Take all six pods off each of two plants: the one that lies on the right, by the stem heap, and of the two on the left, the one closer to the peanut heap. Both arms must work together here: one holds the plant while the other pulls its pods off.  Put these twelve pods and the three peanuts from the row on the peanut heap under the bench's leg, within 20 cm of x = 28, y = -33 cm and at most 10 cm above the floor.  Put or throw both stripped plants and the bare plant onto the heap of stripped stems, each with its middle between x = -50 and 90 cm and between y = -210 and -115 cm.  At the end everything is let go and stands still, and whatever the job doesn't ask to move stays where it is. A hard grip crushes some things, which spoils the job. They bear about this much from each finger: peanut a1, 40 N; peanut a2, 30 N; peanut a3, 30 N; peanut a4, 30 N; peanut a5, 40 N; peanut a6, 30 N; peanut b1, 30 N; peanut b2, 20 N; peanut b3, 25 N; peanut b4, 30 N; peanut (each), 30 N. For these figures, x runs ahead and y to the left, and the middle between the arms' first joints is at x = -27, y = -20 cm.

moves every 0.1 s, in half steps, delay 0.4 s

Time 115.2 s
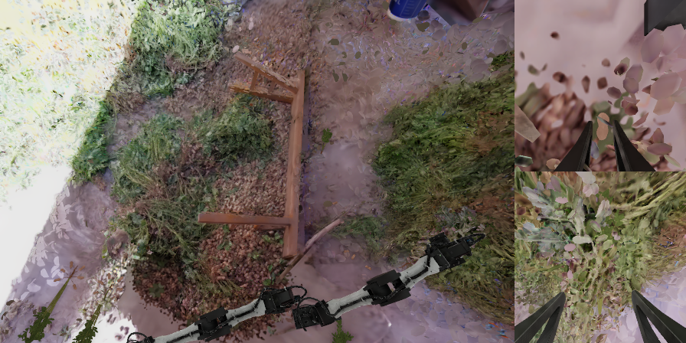C563 R712807314571562533541501409090 L530883263534594504512500401027

L498502500500500500494
L500502500500500500494
hold
hold
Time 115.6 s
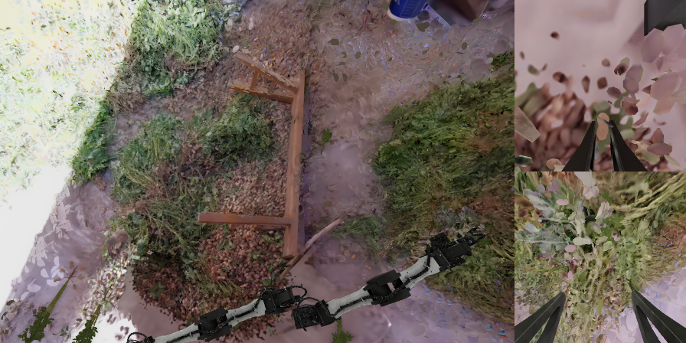C563 R713807315571562533541501409090 L530883263534594504512500401017

hold
hold
L496474503
L493448507
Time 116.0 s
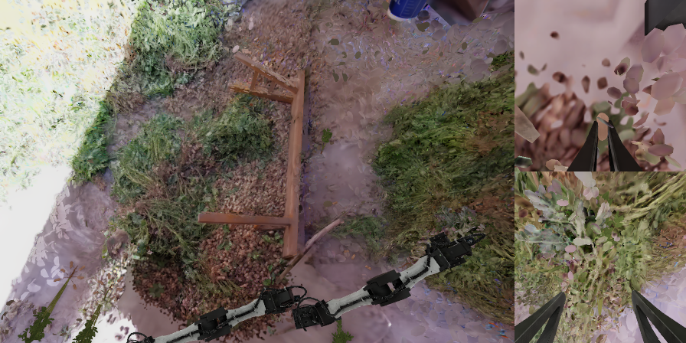C563 R713807315571562533541501409090 L530883263534594504512500401013

L478420530
L463396552
L464384560
L479378558503502494500
L496394532503506492500
L503420504501508494500
L505438493500508496500
L507442489500508496500
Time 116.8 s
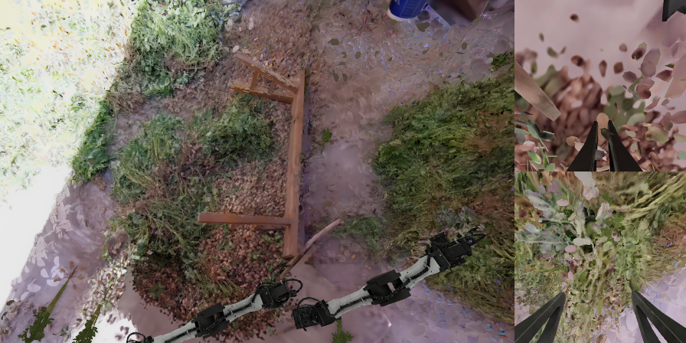C563 R713807315571562533541501409090 L523879270531595504515499401013

L509442491501506494500
L509442491501506494500
L511444493501506494500
L513452495503504494500
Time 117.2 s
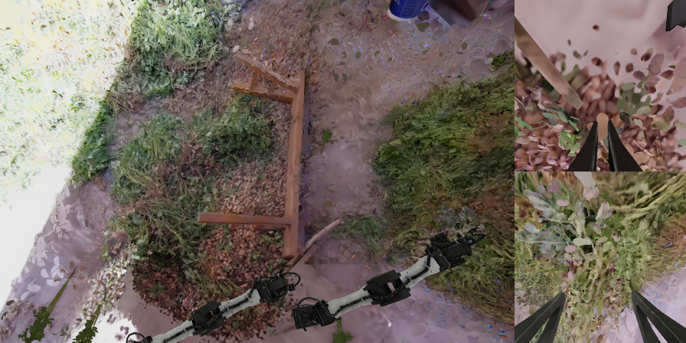C563 R713807315571562533541501409090 L522874274531595504516499401013

L511472495
L507492495
L502504496
L502504500
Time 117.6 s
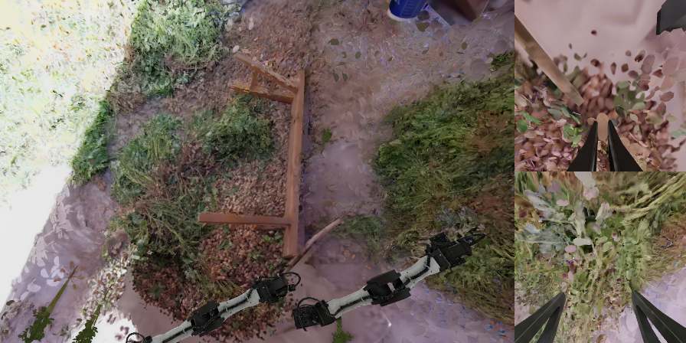C563 R713807315571562533541501409090 L522870274532595503514499401013

L502504502
L502504504
L502504504
L502504504
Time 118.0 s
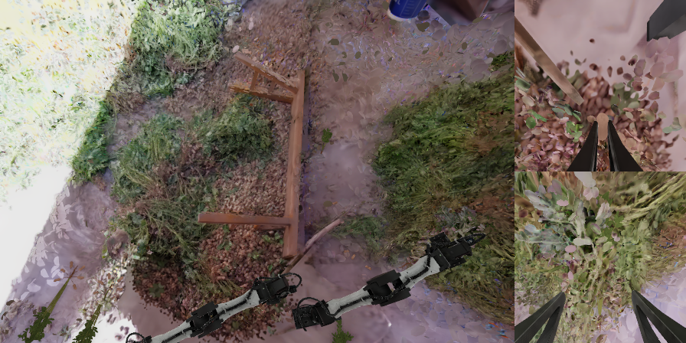C563 R713807315571562533541501409090 L523867273534594503513499401013

L502502504
L502502504
L502504502
L500506502
L498508502
L498508502
L498508502
L498508502
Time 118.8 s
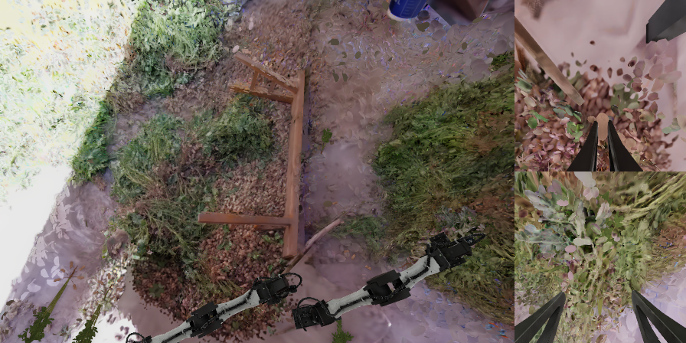C563 R713807315571562533541501409090 L523866273534594504512499401013

L498508502
L488506515502494496500
L480504528505486493500
L468498548512476487500
L467470573519466478500
L478434600526458465500
L488414615531454457500
L492414618534454456500
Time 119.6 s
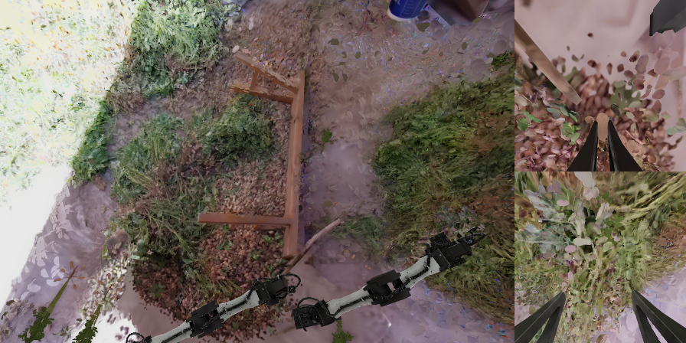C563 R713807315571562533541501409090 L520871272532595503513499401013

L486426611533454460500
L479436604531454461500
L473438604531454463500
L471434605531454463500
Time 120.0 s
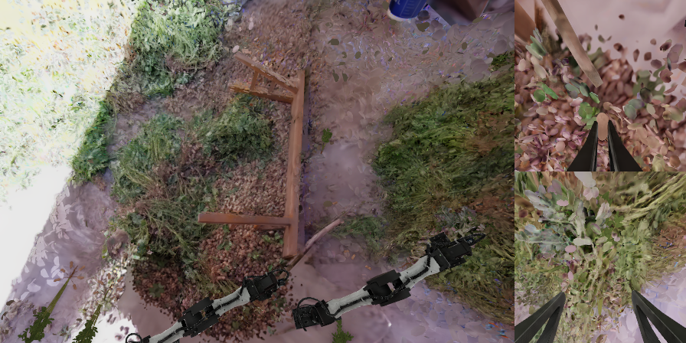C563 R713807315571562533541501409090 L512872279535593512527502404013

L471426609533452462500
L471424609535452460500
L467424609535452460500
L465426607535452460500
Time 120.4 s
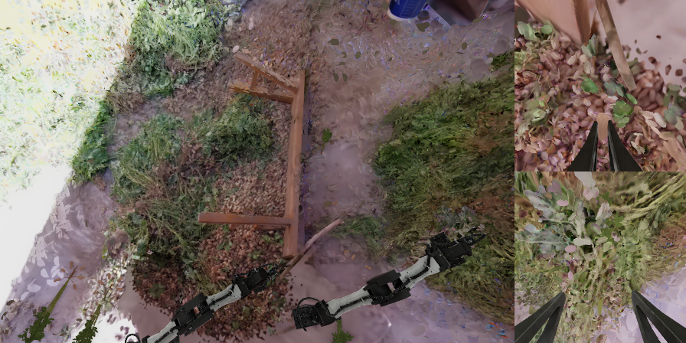C563 R713807315571562533541501409090 L506869293542585531547509412013

L461428606533452460500
L459430608535450460500
L457434606535450462500
L451446603533450464500
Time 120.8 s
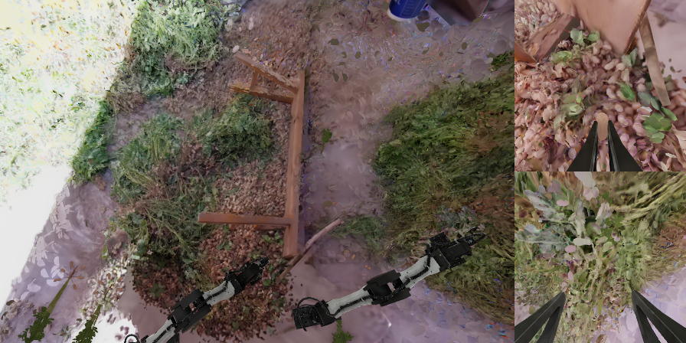C563 R713807315571562533541501409090 L500867306544576548564511424013

L446464598530450465500
L439490591528452467500
L435512585526452471500
L450516560519464478500
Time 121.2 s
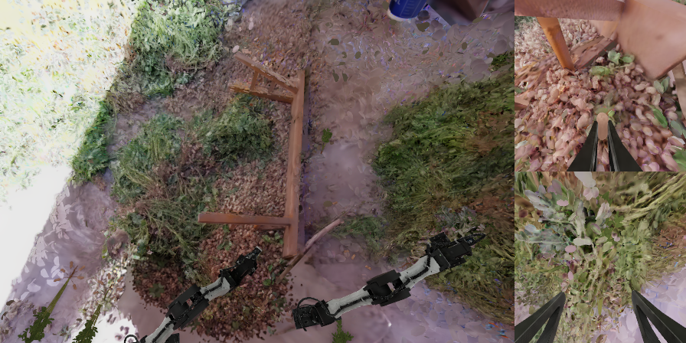C563 R713807315571562533541501409090 L496863318542565563578510438013

L467516552516472482500
L486504553516478482500
L492498547516482484500
L489510541512486487500
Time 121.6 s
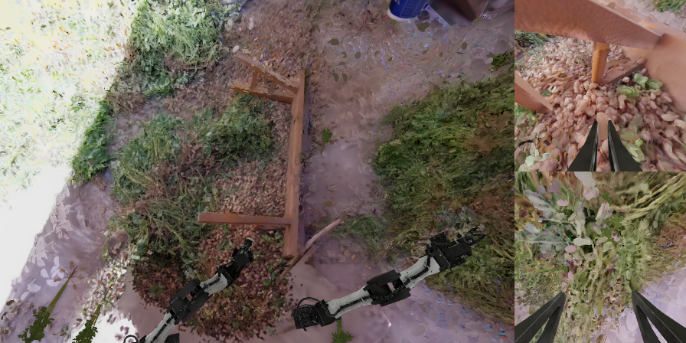C563 R713807315571562533541501409090 L488861332535551579590505457013

L486516535509488491500
L488518533507488491500
L488518529507490493500
L489514527507490493500
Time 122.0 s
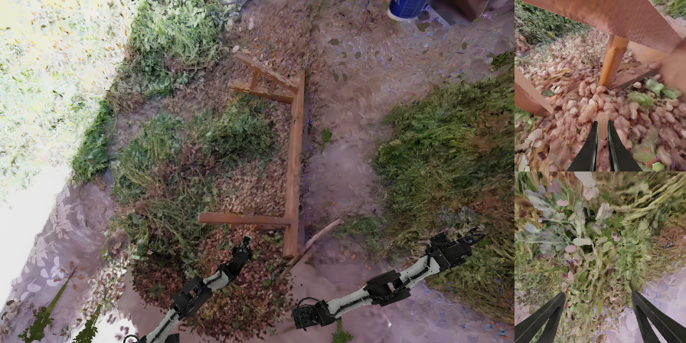C563 R713807315571562533541501409090 L488863337532547583593503463012

L489512525507490493500
L487514525507490493500
L487516523507492493500
L485514520505492495500
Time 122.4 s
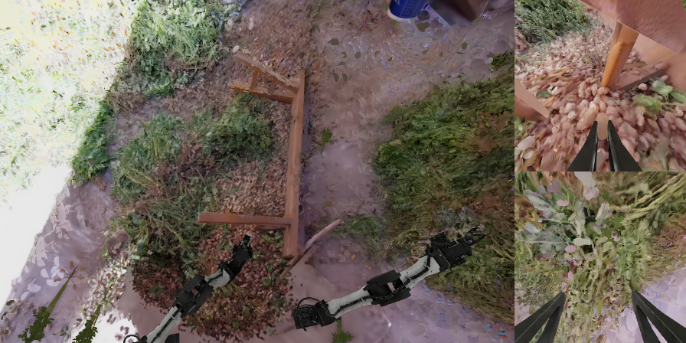C563 R713807315571562533541501409090 L488866340531546583593503464012

L486510518505492495500
L484506516505492495500
L484508512505492495500
L485510510505492495500
